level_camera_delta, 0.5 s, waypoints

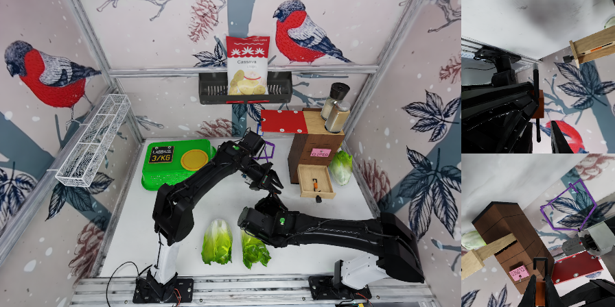R 146 683 394, 21 31 93, -75 -56 35, 10. L 161 645 395, 78 55 -31, 49 -23 84, 18. Camera 884, -1 75 66, 100 1 0

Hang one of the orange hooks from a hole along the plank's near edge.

R501499501501501500490 L504502495500500501499
